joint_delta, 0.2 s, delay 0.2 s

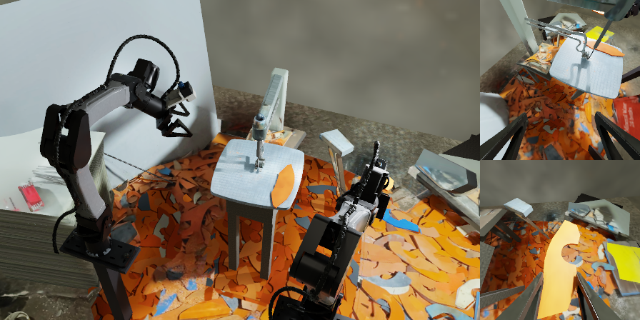R joints -10 66 33 -4 -1 -2, 341 -367 34, 79 -12 -60, -13 -99 2, 46. L joints -1 87 74 -47 41 46, 358 190 116, 38 -66 -65, -87 -50 1, 93. Camera -572 -317 1003, 67 24 -70, 35 -94 1

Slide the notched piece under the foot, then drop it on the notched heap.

R446611565609482488454 L500500500500500500501
